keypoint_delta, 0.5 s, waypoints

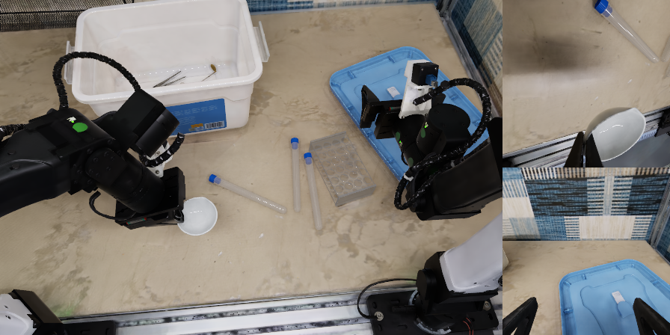R 256 588 513, -13 12 98, 99 3 13, 94. L -118 607 270, 34 94 2, 94 -34 9, 4. Camera 714, 0 86 51, 100 0 0

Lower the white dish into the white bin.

R500500500500500500500500500 L439394639503496530513495529
